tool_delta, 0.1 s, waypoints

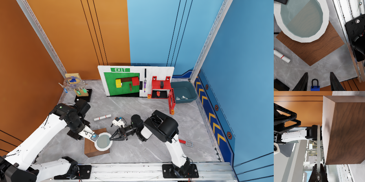R -161 783 279, -90 4 -43, 4 100 1, 4. L -301 713 276, 1 100 -2, -45 -2 -89, 39. Camera 888, -1 77 64, 100 1 0

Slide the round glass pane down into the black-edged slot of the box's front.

R500488495496501500496 L494499498502497500501
